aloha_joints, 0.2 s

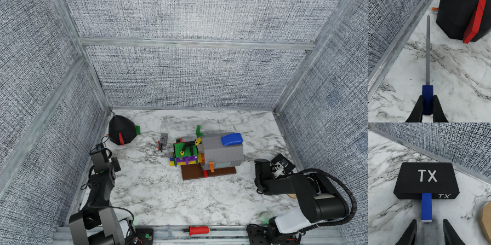R joints 5 92 19 22 49 43, 283 -408 26, 47 -72 -50, -83 -56 2, 35. L joints 24 73 33 -8 -1 -1, 304 440 84, 61 29 -74, 42 -91 -1, 13. Camera -92 98 900, 63 -3 -78, -1 -100 3
[0.421, 1.279, 0.582, -0.135, -0.025, -0.013, 0.14, 0.094, 1.604, 0.329, 0.381, 0.861, 0.744, 0.38]

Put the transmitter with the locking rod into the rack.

[0.421, 1.279, 0.582, -0.135, -0.025, -0.013, 0.00, 0.057, 1.641, 0.333, 0.460, 0.813, 0.696, 0.38]
